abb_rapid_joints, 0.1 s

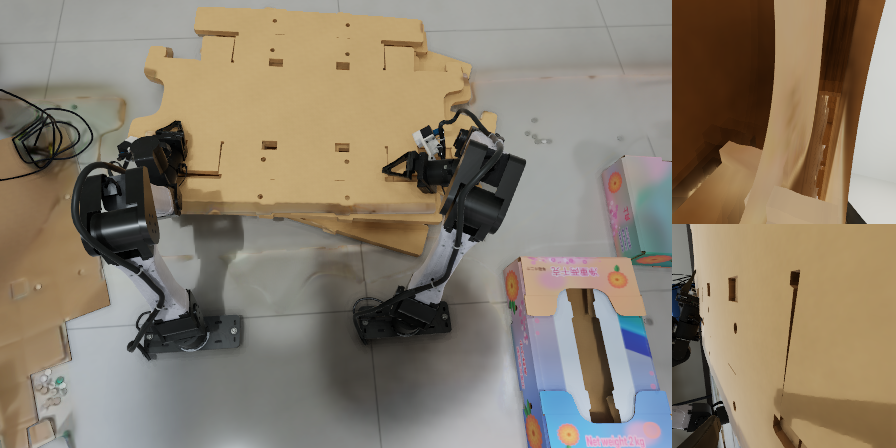R joints -27 116 70 -63 -57 -31, 326 -237 75, 23 83 -51, 1 -52 -85, 77. L joints 9 109 38 50 12 -83, 465 267 78, 93 -6 -35, 35 -7 94, 45. Camera -146 -32 1007, 36 -6 -93, -7 -100 4
T_ROB_R: MoveAbsJ [-27.5,116.2,69.6,-63.1,-57.3,-31.0], vmax, fine, tool0;
T_ROB_R: g_MoveTo 77.1;
T_ROB_L: MoveAbsJ [9.1,109.4,37.8,50.0,12.5,-82.5], vmax, fine, tool0;
T_ROB_L: g_MoveTo 44.6;

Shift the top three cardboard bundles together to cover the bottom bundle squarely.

T_ROB_R: MoveAbsJ [-27.3,116.0,68.0,-61.9,-57.7,-30.6], vmax, fine, tool0;
T_ROB_R: g_MoveTo 77.8;
T_ROB_L: MoveAbsJ [9.3,106.4,38.7,50.3,13.2,-83.8], vmax, fine, tool0;
T_ROB_L: g_MoveTo 33.4;
